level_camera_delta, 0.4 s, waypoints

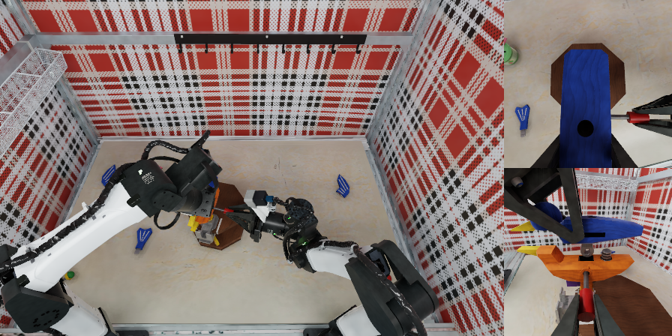R -50 658 392, -97 -3 26, 26 -1 97, 14. L -122 604 396, 11 85 52, 97 2 -24, 36. Camera 876, 0 77 64, 100 -1 0

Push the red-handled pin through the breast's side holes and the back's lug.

R500500500500500500486 L502503499500501500464
